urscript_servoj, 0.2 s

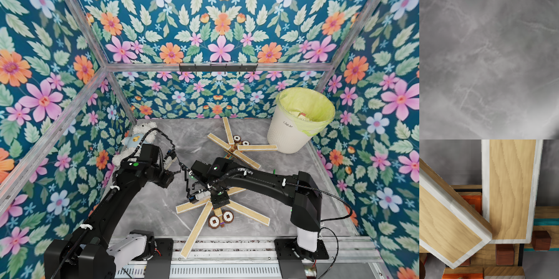R joints 62 114 97 -72 1 -47, 183 30 106, 1 -1 -100, 95 33 0, 73. L joints -6 69 52 -50 10 21, 264 251 135, 35 -19 -92, -49 -87 0, 51. Camera -46 62 799, 62 0 -78, 0 -100 0
servoj([1.0849, 1.9882, 1.6933, -1.2517, 0.0227, -0.8159]) # right
rq_move(50) # right
servoj([-0.1068, 1.2109, 0.8994, -0.8695, 0.1717, 0.3690]) # left
rq_move(113) # left

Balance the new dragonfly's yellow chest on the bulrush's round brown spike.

servoj([1.0868, 2.0170, 1.6169, -1.1520, 0.0268, -0.8098]) # right
rq_move(53) # right
rq_move(110) # left
